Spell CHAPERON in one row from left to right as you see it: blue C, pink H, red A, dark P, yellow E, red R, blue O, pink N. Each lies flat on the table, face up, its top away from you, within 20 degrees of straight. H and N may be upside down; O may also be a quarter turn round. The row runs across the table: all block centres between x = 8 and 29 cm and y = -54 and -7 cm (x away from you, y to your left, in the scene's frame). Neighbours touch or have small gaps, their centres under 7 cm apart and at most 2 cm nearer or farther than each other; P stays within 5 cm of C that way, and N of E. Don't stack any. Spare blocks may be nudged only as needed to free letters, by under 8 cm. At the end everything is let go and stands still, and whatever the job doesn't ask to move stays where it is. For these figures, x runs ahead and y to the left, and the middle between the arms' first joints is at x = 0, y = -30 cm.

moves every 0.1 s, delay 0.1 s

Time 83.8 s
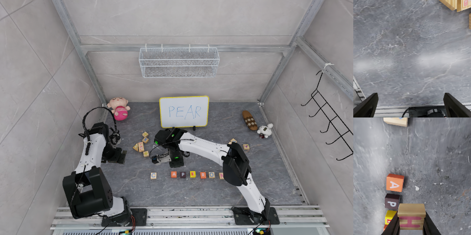C551 R494706337499600500488500599029 L421698338500600499600500491093

R472520479499511498490
R476523483500510497490
R479524486500509498490
R485529492500507499490
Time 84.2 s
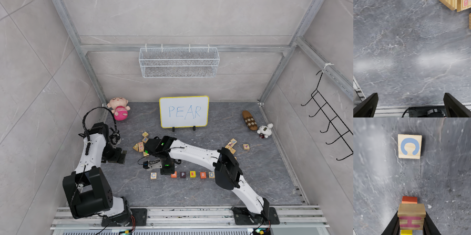C551 R486710330500600499497501600029 L421698338500600499600500491093

R491534496500504499490
R494536501
R495538502
R494535503
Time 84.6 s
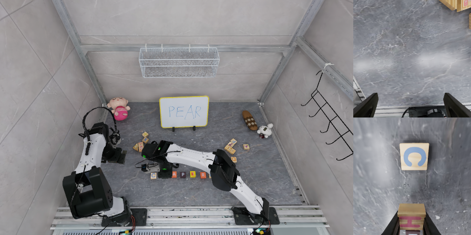C551 R485716328502600498500502600029 L421698338500600499600500491093

R493531503
R493527503
R494526502
R495524502501500500514
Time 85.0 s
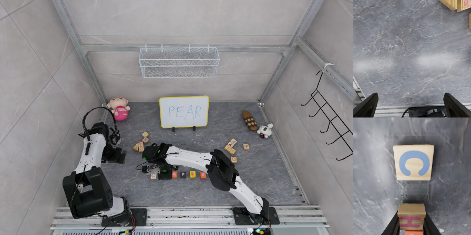C551 R485720328501600499500501600029 L421698338500600499600500491093

R496522502501500500513
R497513501501500500511
R498506501
R498497501
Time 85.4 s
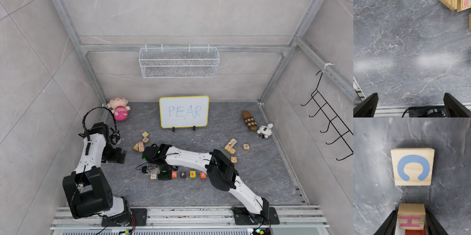C551 R484721328501600499500501600040 L421698338500600499600500491093

R498488502
R497474502
R498465502
R509465502501501499500
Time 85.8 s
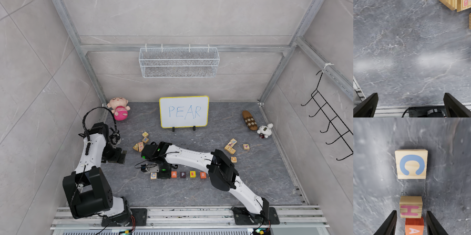C551 R483714329499600499500501600040 L421698338500600499600500491093

R521469503500502497500
R534474505500504497500
R540472508501506499500
R540473511501506500500
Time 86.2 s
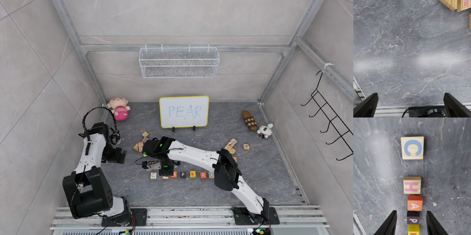C551 R491706329503600498503502600040 L421698338500600499600500491093

R538479512502506501540
R538488512502506502540
R538496510502505501533
R535497513503505503514
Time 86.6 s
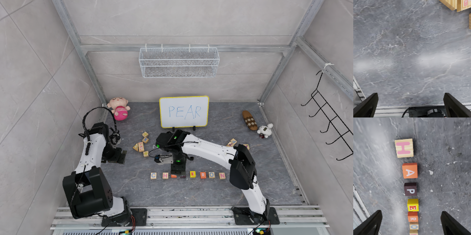C551 R506700331505600496512503599086 L421698338500600499600500491093

R532497516504505504507
R531498515504504504500
R532499516504504504500
R533499515504504504500
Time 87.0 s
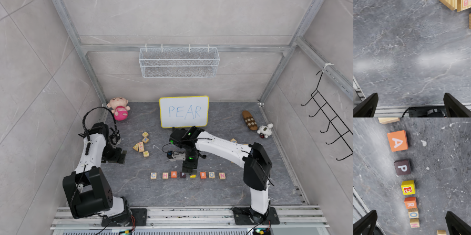C551 R519699334504600496520503598092 L421698338500600499600500491093

R532500515504504503500
R533499515504503503500
R535500515504503503500
R535501514504503503500
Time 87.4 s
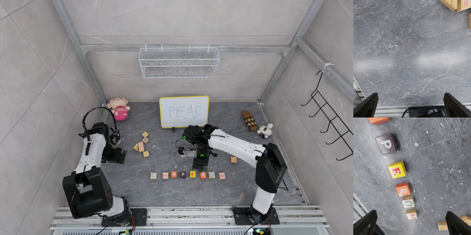C551 R532699337503600496528503596092 L421698338500600499600500491093

R535501515504503503500
R535501515504503502500
R534501514503502502500
R536501514503502502500
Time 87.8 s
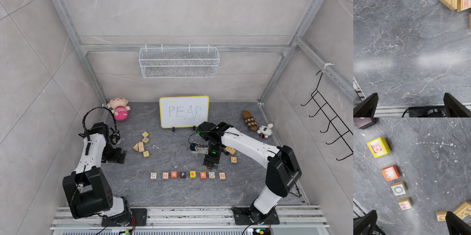C551 R546698340502600496536503593092 L421698338500600499600500491093

R537501514503502502500
R536502513503502501500
R536502513503502501500
R537502512503501501500
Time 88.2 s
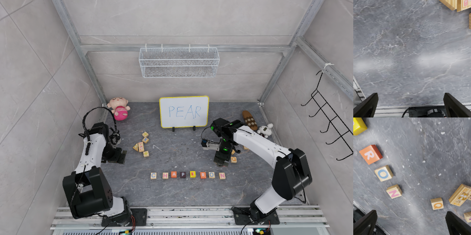C551 R559698343502600496543503590092 L421698338500600499600500491093

R537502512503501501500
R533502512503501501500
R527502511503500501500
R522503509503499501500
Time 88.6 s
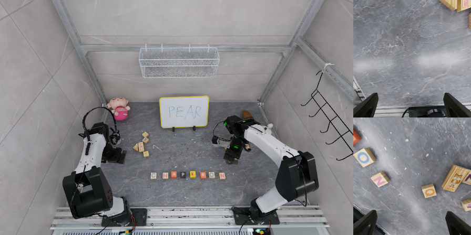C551 R571698346501600496549503587092 L421698338500600499600500491093

R518503508503498501500
R514502507503498500500
R508502506503497500500
R507502506503498500500
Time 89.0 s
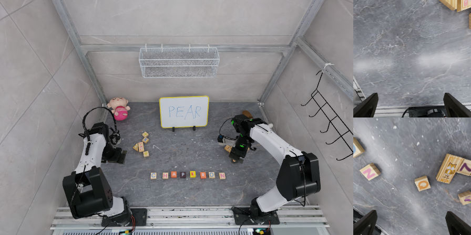C551 R576698346501600496550503587092 L421698338500600499600500491093

R508502506503498500500
R510502506
R510502506503499500500
R509502506
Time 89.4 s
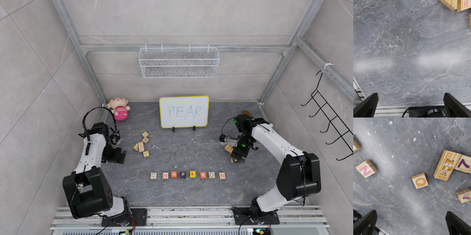C551 R579698347501600497551503586092 L421698338500600499600500491093

R508502506
R505502505
R502502505
R501502504
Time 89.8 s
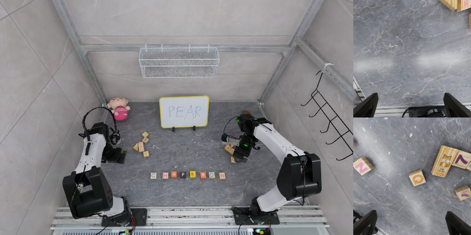C551 R581698347500600497551503586092 L421698338500600499600500491093

R501502504
R501502504
R501502504
R501502504
R501502504
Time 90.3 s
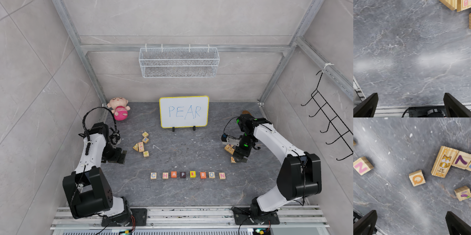C551 R581698348500600498550502587092 L421698338500600499600500491093

R501501503
R501501502
hold
hold
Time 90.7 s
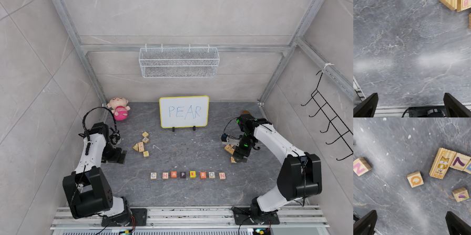C551 R581699348500600499549501587092 L421698338500600499600500491093

hold
hold
hold
hold
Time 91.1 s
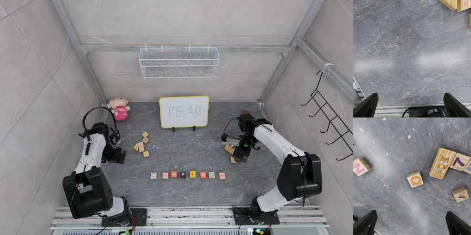C551 R581699348500600499549501587092 L421698338500600499600500491093

hold
hold
hold
hold
